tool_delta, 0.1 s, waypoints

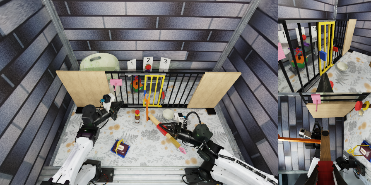R 120 634 304, -92 2 39, 1 100 -3, 23. L -87 597 424, 75 2 67, 67 -1 -75, 0. Camera 886, 1 77 64, 100 -1 0

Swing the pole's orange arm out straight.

R500500500500500500477 L547545502511494520500
